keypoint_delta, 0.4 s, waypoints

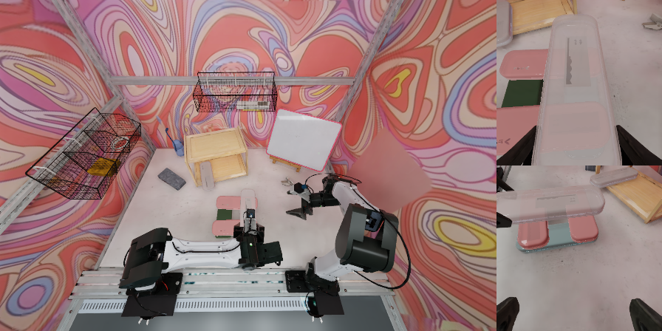R 181 658 327, -83 53 16, 20 1 98, 92. L -2 680 235, -3 61 79, 100 7 -1, 69. Camera 795, 0 77 63, 100 0 0

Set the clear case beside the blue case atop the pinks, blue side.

R500500500499500496501500505 L501547498464490506545500504
